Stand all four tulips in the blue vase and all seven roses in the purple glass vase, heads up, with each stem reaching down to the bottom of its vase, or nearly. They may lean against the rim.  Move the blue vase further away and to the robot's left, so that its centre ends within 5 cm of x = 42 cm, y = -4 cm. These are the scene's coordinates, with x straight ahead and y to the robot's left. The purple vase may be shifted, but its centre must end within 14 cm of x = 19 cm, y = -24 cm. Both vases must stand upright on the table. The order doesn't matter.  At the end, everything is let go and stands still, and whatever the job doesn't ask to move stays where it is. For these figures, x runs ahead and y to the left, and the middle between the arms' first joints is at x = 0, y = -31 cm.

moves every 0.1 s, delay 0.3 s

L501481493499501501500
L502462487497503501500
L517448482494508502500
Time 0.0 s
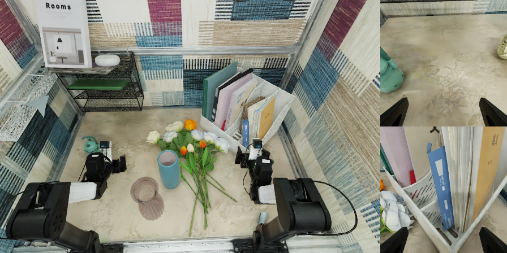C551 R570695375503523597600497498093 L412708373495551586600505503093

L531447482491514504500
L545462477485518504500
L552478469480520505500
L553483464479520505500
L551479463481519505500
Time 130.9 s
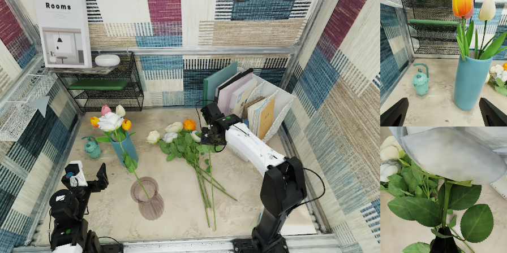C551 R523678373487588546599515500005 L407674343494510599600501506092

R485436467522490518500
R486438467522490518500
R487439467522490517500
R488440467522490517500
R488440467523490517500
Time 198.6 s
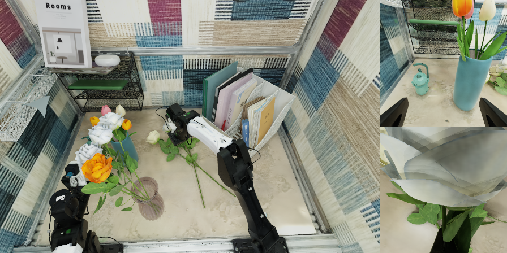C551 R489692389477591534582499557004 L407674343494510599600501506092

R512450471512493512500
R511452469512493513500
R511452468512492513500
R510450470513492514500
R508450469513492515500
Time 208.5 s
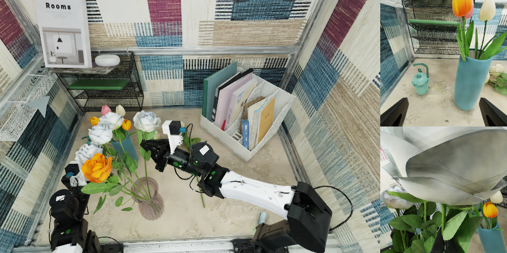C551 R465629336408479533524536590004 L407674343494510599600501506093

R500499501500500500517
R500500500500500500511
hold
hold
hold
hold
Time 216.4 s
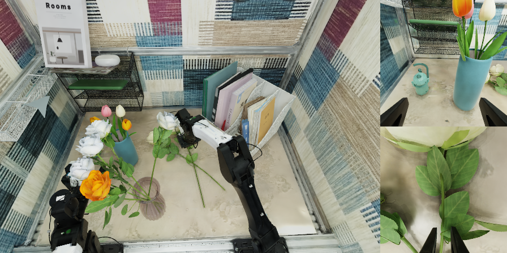C551 R499717394488595528590498544020 L407674343494510599600501506093

R499511501
R499508501
R499506501
R499505501
R499505500
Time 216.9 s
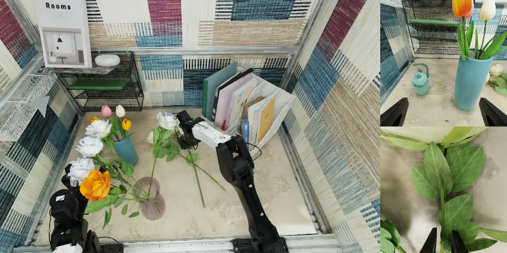C551 R499720394488595528590499544020 L407674343494510599600501506093

R499504500
R499503500
hold
hold
hold
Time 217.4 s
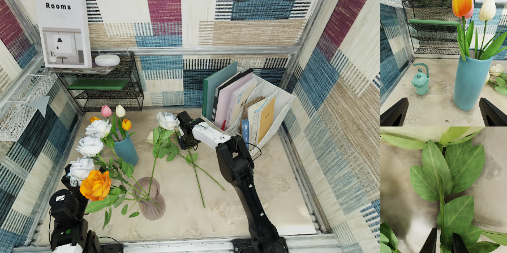C551 R498721395487595529590499543020 L407674343494510599600501506093

hold
R500500500500500499495
R500500500500500499495
R500500500500500499494
R499499500500500500494
R499498500500500500495
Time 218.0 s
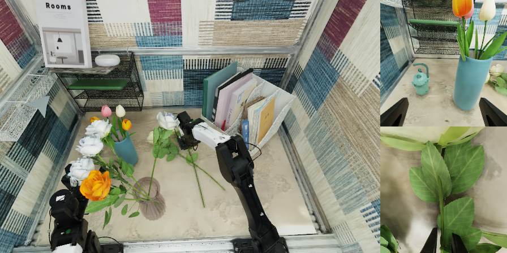C551 R498721395487595529590499543017 L407674343494510599600501506093

R499497500500500500495
R499497500500500500495
R499498500500500500495
R499497500
R499497501
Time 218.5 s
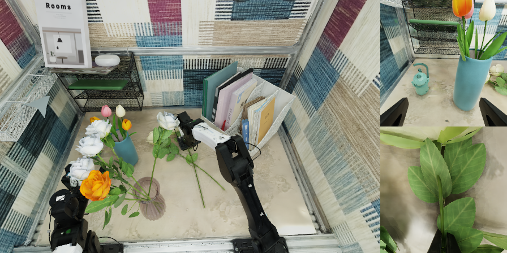C551 R499722395488595528591499542005 L407674343494510599600501506093

R500498501
R500498501501500500507
hold
hold
hold
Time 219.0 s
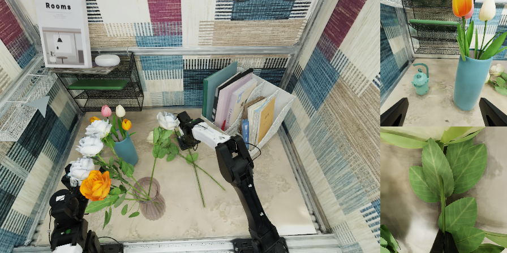C551 R499721395488595528591499542005 L407674343494510599600501506093

R500476501
R500453501
R500432501503500503500
R501422498506500506500
R505420488509500511500
R505413485514499516500
R505409481518499520500
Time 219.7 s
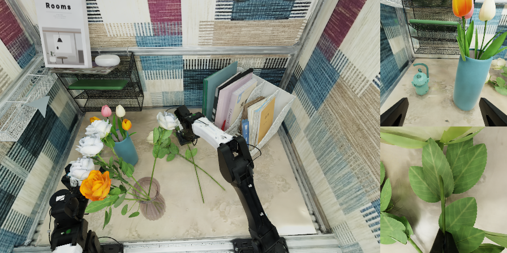C551 R498709396486594531591499542005 L407674343494510599600501506093

R502409484521498523500
R499413483523498523500
R498417481524497523500
R499419479525497522500
R499417478526496522500
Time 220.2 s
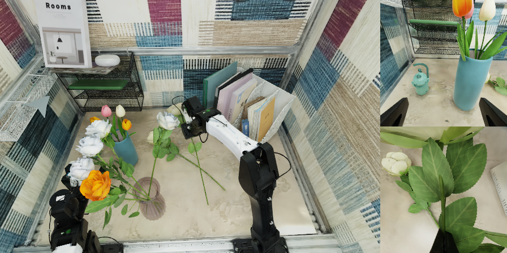C551 R502680388470584546590508543005 L407674343494510599600501506093

R498417477527496522500
R499418476527495521500
R499422474527494520500
R498424472527493519500
R498427468528492519500
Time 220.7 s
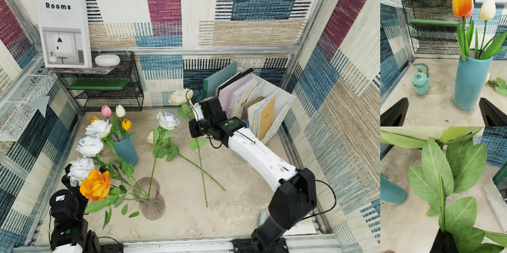C551 R505653377452558566586516549005 L407674343494510599600501506093

R499428466529492518500
R500429461529491518500
R501427458530491517500
R502427453530490516500
R503428448531489515500
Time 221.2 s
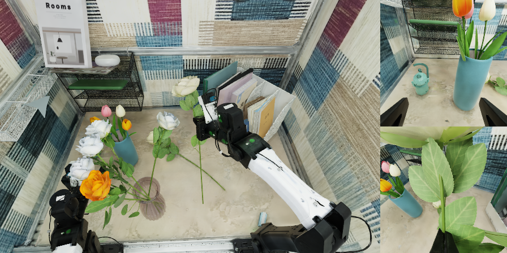C551 R507635367440531574580517557005 L407674343494510599600501506093

R504430444530489514500
R504433441529488514500
R505435439528488513500
R506438438527488513500
R507440437525488513500
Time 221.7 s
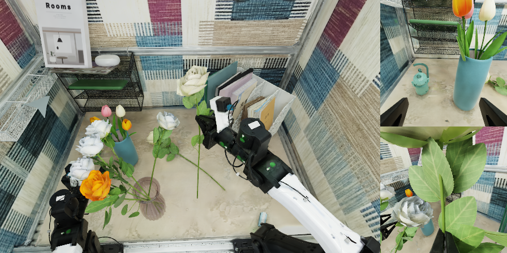C551 R507613348429498570570511571005 L407674343494510599600501506093

R508442438524487513500
R507443439523487513500
R507441439523487513500
R503439439523487515500
R504437441523488518500
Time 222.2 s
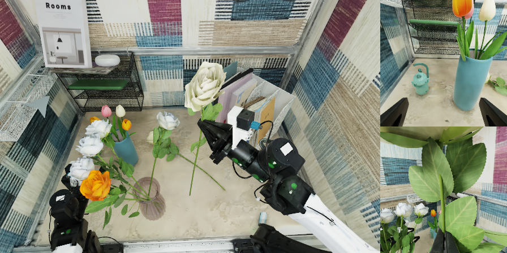C551 R508594326420470553555501583005 L407674343494510599600501506093

R496457462519493519500
R491476483515499518500
R492490498509503513500
R490502504506504508500
R495500502505503507500
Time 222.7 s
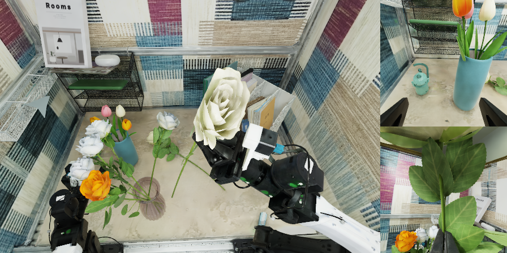C551 R503577306420447527538490592005 L407674343494510599600501506093

R499499501505503508500
R500497499504502507500
R500499499504501506500
R500499499503501505500
R501500499503501504500
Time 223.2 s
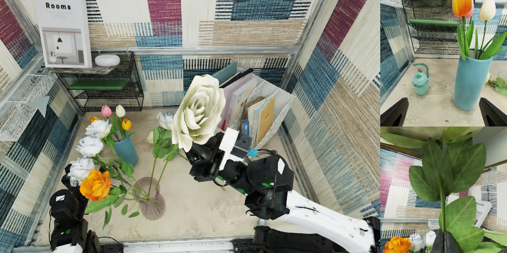C551 R494582310421445528540489591005 L407674343494510599600501506093

R501500499503501504500
R500500499503501504500
R500501499503501503500
R501500499502501503500
R504499498502501503500
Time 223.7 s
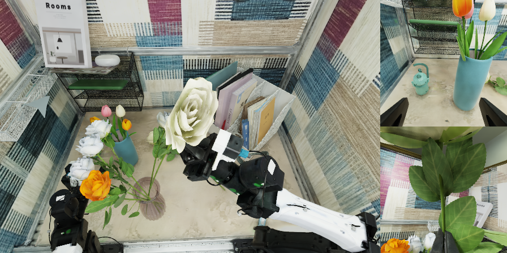C551 R491584311422444528541489591005 L407674343494510599600501506093

R506497497502501503500
R506497496502501503500
R506498497502501502500
R506498497502501502500
R506498497
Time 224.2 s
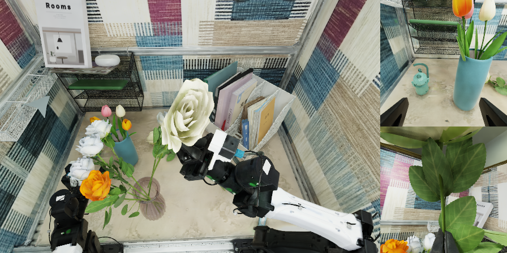C551 R491584311423443528541489591005 L407674343494510599600501506093

R506496497
R506496497
R504497498
hold
R498501501
